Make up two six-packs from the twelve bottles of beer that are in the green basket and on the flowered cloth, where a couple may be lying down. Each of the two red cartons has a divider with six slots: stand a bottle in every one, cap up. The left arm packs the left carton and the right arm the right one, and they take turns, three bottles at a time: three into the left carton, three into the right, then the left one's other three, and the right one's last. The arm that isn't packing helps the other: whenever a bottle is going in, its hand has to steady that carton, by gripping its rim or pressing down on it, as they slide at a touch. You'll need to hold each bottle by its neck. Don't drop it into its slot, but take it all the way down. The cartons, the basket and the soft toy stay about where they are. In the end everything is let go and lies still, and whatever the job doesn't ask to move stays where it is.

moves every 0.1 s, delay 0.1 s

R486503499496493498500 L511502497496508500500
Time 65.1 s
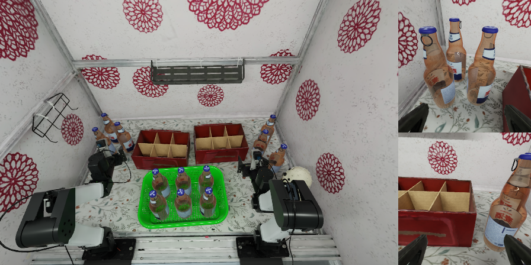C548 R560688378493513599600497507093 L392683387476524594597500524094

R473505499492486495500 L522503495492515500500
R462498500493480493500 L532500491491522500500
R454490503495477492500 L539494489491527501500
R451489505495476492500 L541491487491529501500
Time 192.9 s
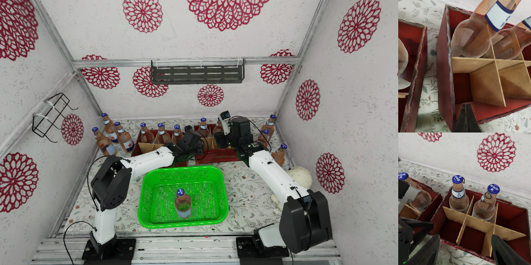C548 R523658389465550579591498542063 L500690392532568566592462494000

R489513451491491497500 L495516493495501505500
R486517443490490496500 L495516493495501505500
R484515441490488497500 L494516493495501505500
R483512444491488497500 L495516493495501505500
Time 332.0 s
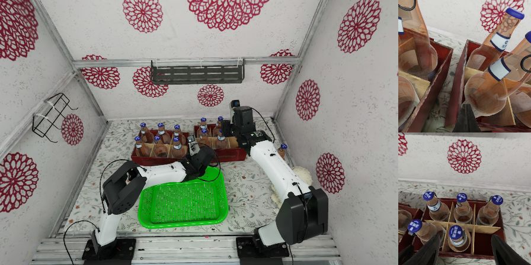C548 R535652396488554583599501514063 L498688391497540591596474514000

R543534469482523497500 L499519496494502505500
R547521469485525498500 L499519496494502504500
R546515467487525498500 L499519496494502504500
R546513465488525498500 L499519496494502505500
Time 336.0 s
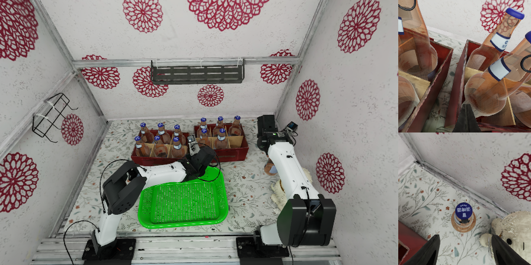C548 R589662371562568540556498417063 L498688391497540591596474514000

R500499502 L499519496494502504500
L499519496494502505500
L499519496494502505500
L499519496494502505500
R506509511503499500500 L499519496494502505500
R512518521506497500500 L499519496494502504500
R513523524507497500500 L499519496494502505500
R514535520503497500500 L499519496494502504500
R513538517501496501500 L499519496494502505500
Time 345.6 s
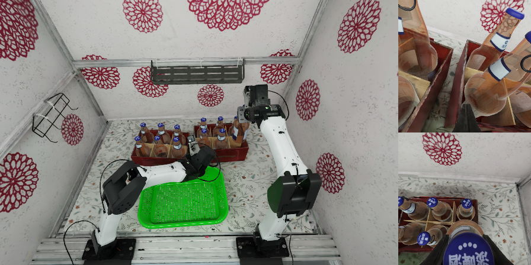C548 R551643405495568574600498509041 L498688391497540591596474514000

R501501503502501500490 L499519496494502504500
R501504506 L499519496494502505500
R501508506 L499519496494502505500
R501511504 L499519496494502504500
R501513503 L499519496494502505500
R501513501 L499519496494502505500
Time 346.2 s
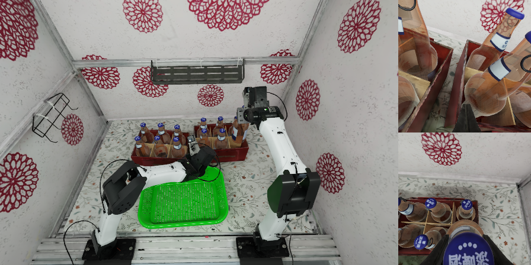C548 R551646406495567574600498509041 L498688391497540591596474514000

R501509500 L499519496494502504500
R501505500503500500490 L499519496494502505500
R501500500504500500490 L499519496494502505500
R501498499504501500490 L499519496494502505500
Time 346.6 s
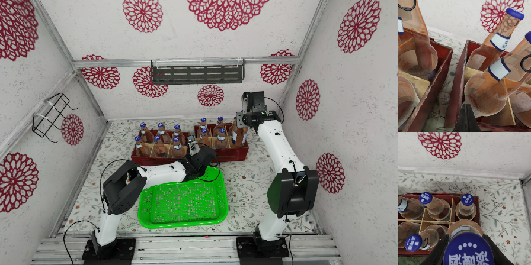C548 R551653406495569572600498509040 L498688391497540591596474514000

R501499499503501500490 L499519496494502505500
R501501498 L499519496494502504500
R500502498 L499519496494502505500
R500500498 L499519496494502505500
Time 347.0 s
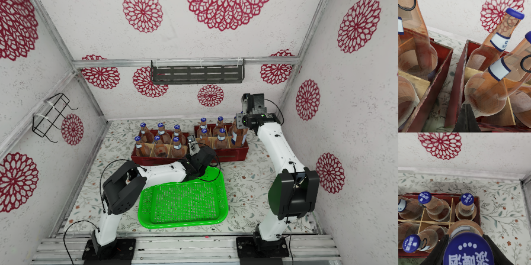C548 R551654406495568573600498509040 L498688391497540591596474514000

R500498499 L499519496494502505500
R500495499 L499519496494502505500
R500495499 L499519496494502504500
R500495499 L499519496494502504500
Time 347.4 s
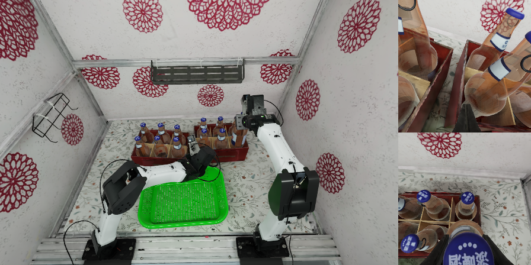C548 R551655406495568573600498509040 L498688391497540591596474514000

R500496498 L499519496494502505500
R500497498 L499519496494502505500
R501498499 L499519496494502505500
L499519496494502505500
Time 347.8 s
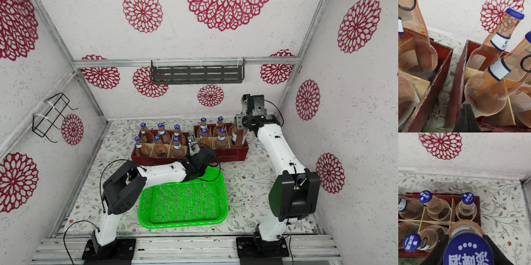C548 R551654405495567574600498509040 L498688391497540591596474514000

L499519496494502505500
L499519496494502504500
L499519496494502505500
R502504502501500500490 L499519496494502505500
R502506504503500501490 L499519496494502504500
R501516505503500501490 L499519496494502504500
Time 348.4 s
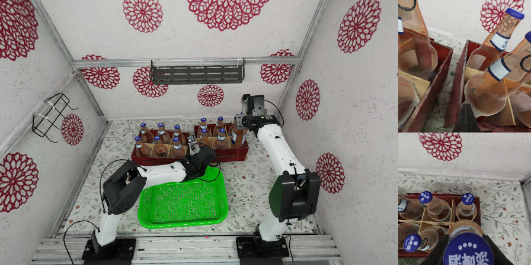C548 R551654405495566575600498509040 L498688391497540591596474514000

R501522505504500501490 L499519496494502505500
R500528504503500501490 L499519496494502505500
R501530504503500501490 L499519496494502504500
R501530504503500501490 L499519496494502504500
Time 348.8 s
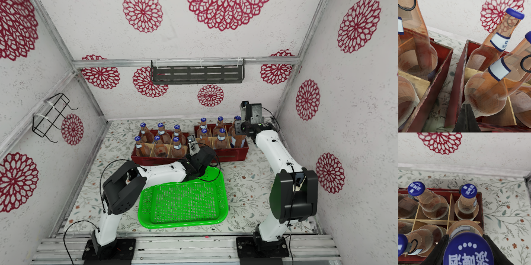C548 R551664405495567574600498509040 L498688391497540591596474514000

R501528505504500501490 L499519496494502505500
R500523505503500501490 L499519496494502505500
R500519504 L499519496494502504500
R500514505502500501490 L499519496494502504500
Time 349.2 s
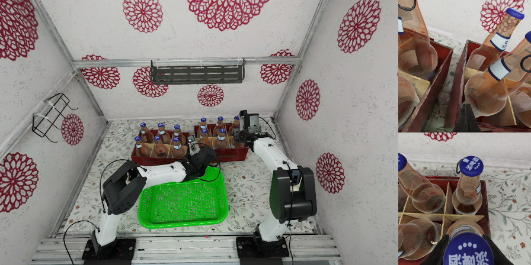C548 R551676404495567574600498509040 L498688391497540591596474514000

R500513505 L499519496494502505500
R500514504500500500490 L499519496494502505500
R501516503 L499519496494502505500
R501528495493500500490 L499519496494502504500
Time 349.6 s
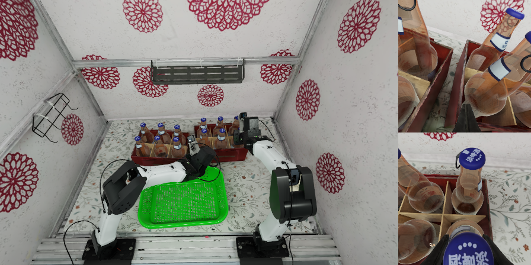C548 R551678404494566575600498509040 L498688391497540591596474514000

R502538488487500499490 L499519496494502504500
R502536488487500499524 L499519496494502505500
R502535487487501499524 L499519496494502505500
R502514481491500500522 L496501491493502507500
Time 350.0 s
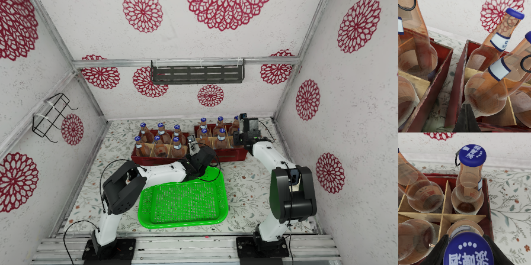C548 R551677405494563578600498509052 L498688391497540591596474514000

R504505466489500499500 L494483486491502509500
R504499457485500499500 L497458486493502506500
R505502454480500499500 L499435487496502501500
R505533462472500498500 L499437490
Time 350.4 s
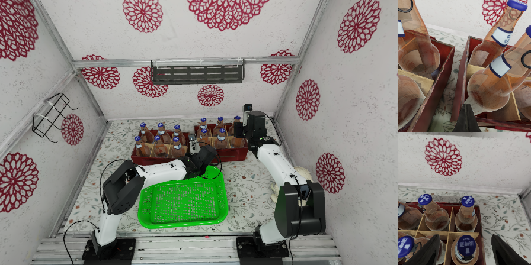C548 R551654403493544589600498509063 L497687389495547588597483515000

R504563470467501498500 L500443494503500494500
R503588475463500497500 L499459496504499494500
R504595477462501497500 L499470497503499495500
R504592479464501497500 L500470498504499494500
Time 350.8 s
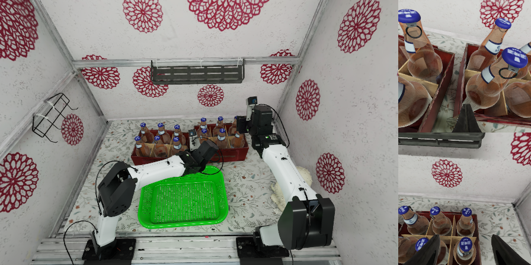C548 R551643400493540591600498509063 L497679388495548587598485514000

R504590479465501497500 L501469499504499494500
R504586480466501498500 L502469500505499493500
R504576479469500498500 L502472500505500494500
R503557478475500498500 L500482500503500496500
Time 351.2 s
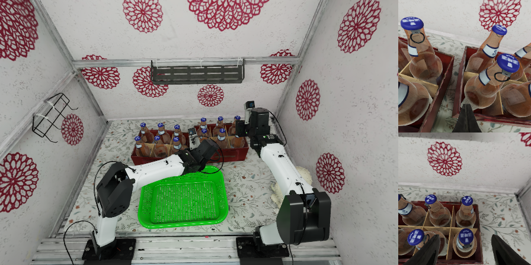C548 R551654400494551586600498509063 L497675387496547588597482514000

R502538479481500499500 L500494501
R501525481486500499500 L501502502
R501519485489500499500 L501504502
R501515487491500500500 L501504502
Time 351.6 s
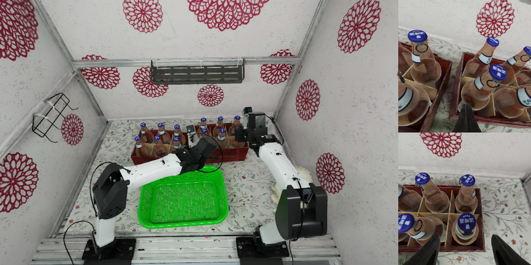C548 R552663397494561579600498509063 L497671387498546589597479513000

R501512490493500500500 L501504502
R500508493495500500500 L500504501
R499505496 L500505501
R500502498 L500505501
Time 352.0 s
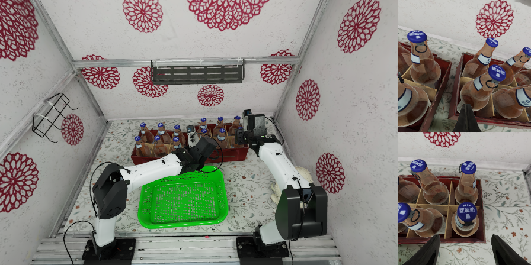C548 R552666395495566575600498509063 L498671387498545589597478513000

L500505501
L500505500
L500505500
L500505500
L500504500
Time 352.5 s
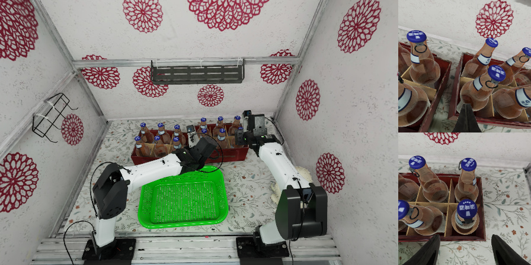C548 R552666394495567574600498509063 L498671387498545589597478513000

L500503500
hold
hold
hold
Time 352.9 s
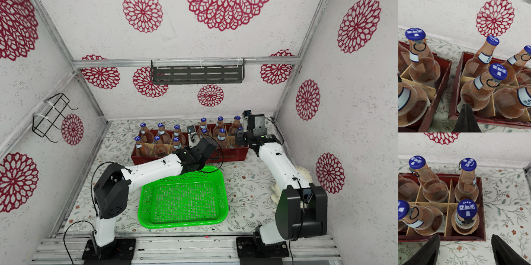C548 R552666394495567574600498509063 L498672387498546589597479513000

R503494487499502500500 L493494491499505503500
R506490473497504500500 L486488482497511506500
R507488466497505500500 L483485478496513508500
R508482461498506500500 L478473474497516506540
R509481459498506499500 L475467473498517505540
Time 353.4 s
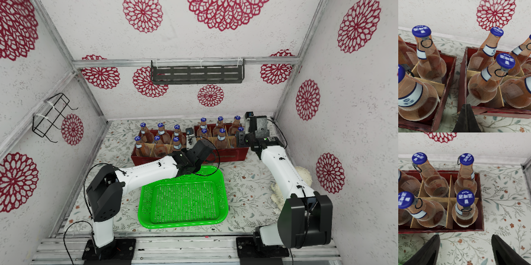C548 R553664388496567574600499506063 L494672383500548588599486507007

R510484458498506499500 L471473472498518506540
R509484457498506499500 L467476476498518506525
R508485456499506500500 L465480478498517506518
R507485458499506500500 L465483479499517506506
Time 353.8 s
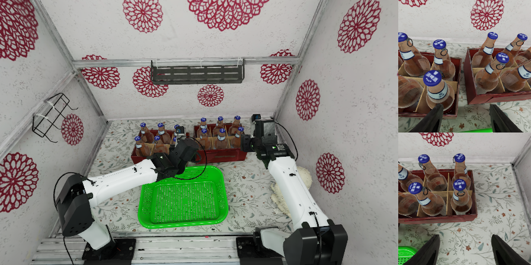C548 R555656377500565576600500501063 L485663376510549586599491494060

R505492469498504499500 L465484478499517506500
R503499482497503499500 L464487477500517506500
R502505492496502498500 L466489477500516506500
R501505496497501499500 L477493481500514505500
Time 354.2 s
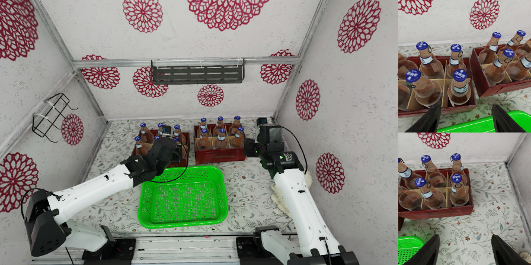C548 R556652368502564576600500497063 L472657371518550585598495482063

R501503497 L482495483500512504500
R501503498 L485499484500511503500
R501502498 L483501484500509503500
L485498485500508502500
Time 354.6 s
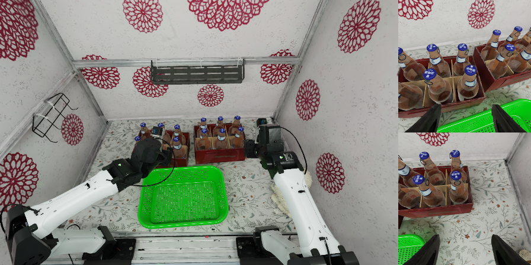C548 R557653368502566575600500497063 L465655367523549584597499475063

L488497487500508501500
L490499489500507501500
L491501489500506501500
L493501489500506501500
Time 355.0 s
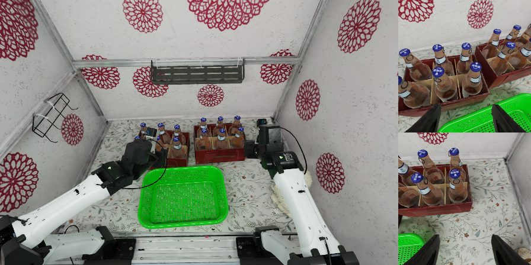C548 R557653367503566575600499497063 L460654365525549584596500471063

L493500490500506501500
L492500490500506501500
L494500491500505500500
L497501492500505500500
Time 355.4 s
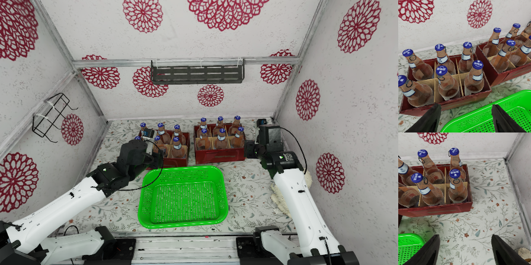C548 R557653367503566575600499497063 L458653364526549583595501469063

L499502493500504500500
L500503494499504500500
L499502494499503499500
L500501494500503499500
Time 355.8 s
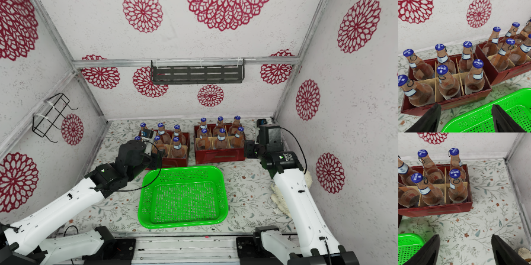C548 R557653367503566575600499497063 L458653363527549583595502468063

L499501495
L500500497
hold
hold
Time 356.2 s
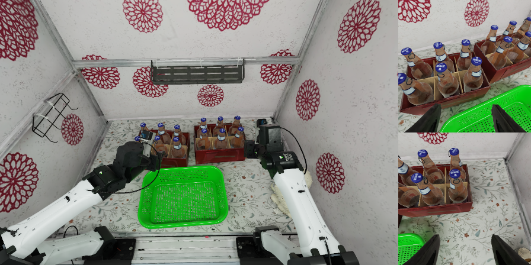C548 R557653367503566575600499497063 L458654362529549582594501466063

hold
hold
hold
hold
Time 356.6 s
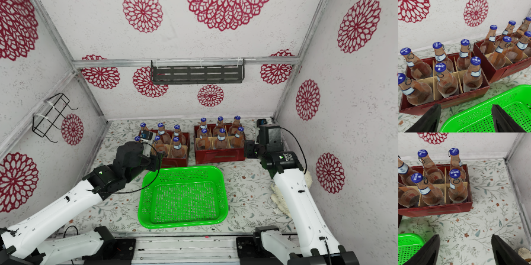C548 R557653367503566575600499497063 L458654362529549582594501466063

hold
hold
hold
hold
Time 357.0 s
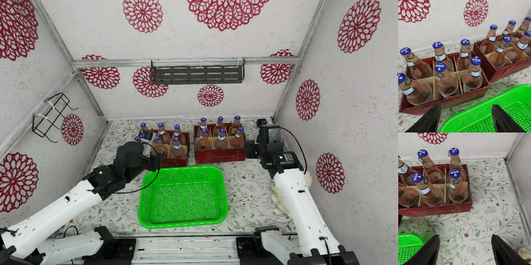C548 R557653367503566575600499497063 L458654362529549582594501466063

hold
hold
hold
hold
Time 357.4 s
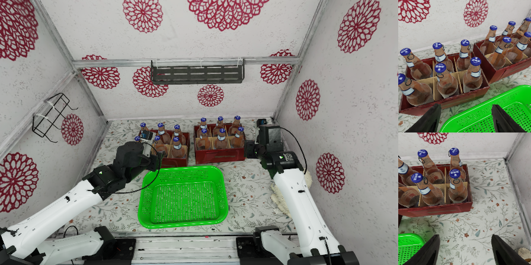C548 R557653367503566575600499497063 L458653362530549582594501466063

done
